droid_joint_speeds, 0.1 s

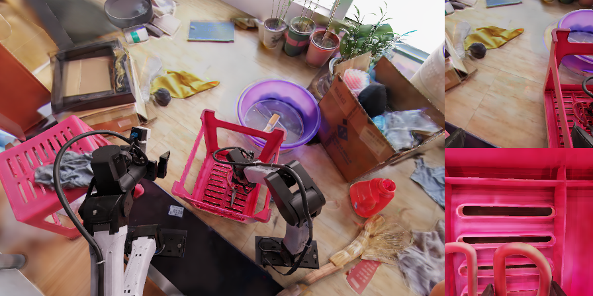R joints 35 113 52 -23 12 45, 287 -80 47, 22 -9 -97, -18 -98 5, 44. L joints 10 42 56 -49 18 12, 244 230 384, 82 -17 -54, -20 -98 1, 91. Camera -25 16 1001, 43 1 -90, 7 -100 2

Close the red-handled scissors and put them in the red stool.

[0.01, 0.01, 0.01, 0.00, 0.02, 0.03, 1.00, 0.00, 0.00, 0.00, 0.00, 0.00, 0.00, 0.00]
